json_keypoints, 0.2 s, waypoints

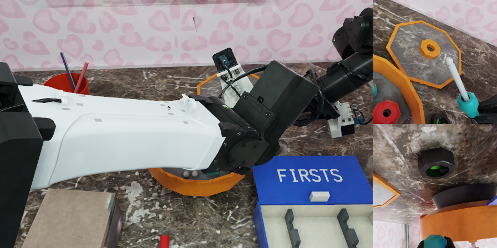R 412 -218 98, 4 68 -73, -98 18 12, 15. L 372 -118 160, 87 -19 -45, 4 -90 44, 44. Camera -56 19 543, 71 -4 -70, -6 -100 0
{"right": {"points": [407.5, -298.9, 185.7, 429.4, -220.7, 95.6, 394.8, -214.3, 99.7]}, "left": {"points": [266.9, -95.3, 214.2, 372.8, -146.2, 174.2, 370.4, -89.1, 146.0]}}

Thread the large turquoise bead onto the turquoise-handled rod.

{"right": {"points": [406.8, -298.2, 186.3, 422.0, -219.4, 96.5, 402.2, -215.6, 98.7]}, "left": {"points": [263.7, -59.2, 237.5, 342.9, -134.1, 177.8, 359.5, -74.2, 159.6]}}
